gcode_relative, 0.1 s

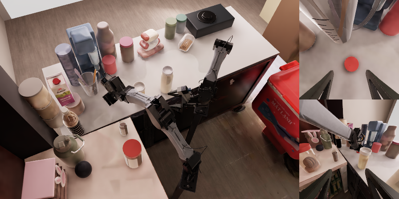R 186 -42 199, 98 16 -10, 17 -99 1, 77. L 548 -76 47, 61 -28 -74, -42 -91 -1, 75. Camera 125 590 1209, 14 -51 -85, -96 -26 0

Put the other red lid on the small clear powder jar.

T1 G91 G1 X0.0 Y0.0 Z0.0 A0.0 B0.0 C0.0 S76.1
T2 G91 G1 X3.1 Y-3.0 Z-4.3 A0.0 B0.0 C0.0 S74.6
